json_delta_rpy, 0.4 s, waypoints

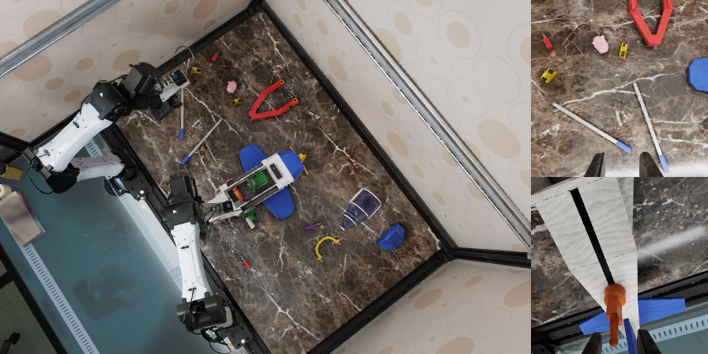R 128 11 161, 0 -1 -100, -38 -92 0, 25. L 278 322 262, 53 -5 -85, -9 -100 0, 24. Camera 262 -157 1346, 9 12 -99, 81 -59 0

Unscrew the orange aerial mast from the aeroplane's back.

{"right": {"position": {"x": 1.3, "y": 3.5, "z": -29.7}, "rotation": {"roll": 0.2, "pitch": 0.4, "yaw": 0.0}, "grip": 0.28}, "left": {"position": {"x": -0.1, "y": 0.0, "z": 0.2}, "grip": 0.25}}
